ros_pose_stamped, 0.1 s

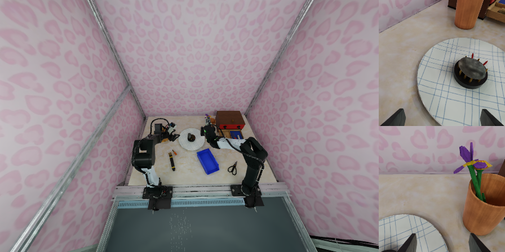R 461 -58 156, 93 7 -36, 6 -100 -6, 51. L 432 189 118, 50 -73 -47, -81 -59 5, 69. Camera -134 87 887, 64 -1 -77, -2 -100 -1
right_pose: {position: {x: 0.4612, y: -0.0581, z: 0.1561}, orientation: {x: -0.825, y: -0.008, z: -0.563, w: 0.040}}
right_gripper: {position: 0.0512}
left_pose: {position: {x: 0.4321, y: 0.1894, z: 0.1176}, orientation: {x: 0.770, y: -0.377, z: 0.448, w: 0.254}}
left_gripper: {position: 0.0694}

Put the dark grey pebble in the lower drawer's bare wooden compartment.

right_pose: {position: {x: 0.4479, y: -0.0410, z: 0.1465}, orientation: {x: -0.854, y: 0.016, z: -0.520, w: 0.011}}
right_gripper: {position: 0.0524}
left_pose: {position: {x: 0.4457, y: 0.2217, z: 0.1056}, orientation: {x: 0.818, y: -0.301, z: 0.456, w: 0.182}}
left_gripper: {position: 0.0692}
